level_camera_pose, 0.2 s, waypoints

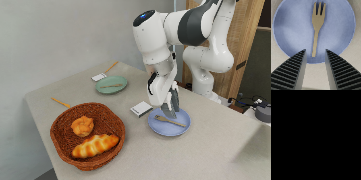R 101 446 478, 24 97 -1, 44 -9 90, 37. Camera 514, -6 56 83, 99 11 0
R525611370524597499544491590037

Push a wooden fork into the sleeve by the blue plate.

R527615370517598494549497587036
